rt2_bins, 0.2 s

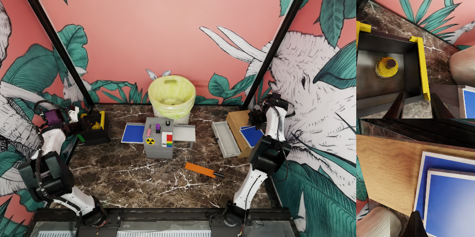R 435 -467 181, 35 11 -93, -89 -27 -36, 0. L 423 418 187, 73 -29 -62, 9 -85 51, 36. Camera -122 -35 904, 63 -3 -77, -1 -100 3

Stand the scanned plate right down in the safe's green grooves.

0 128 128 128 128 128 128 255 120 124 128 106 110 125 159
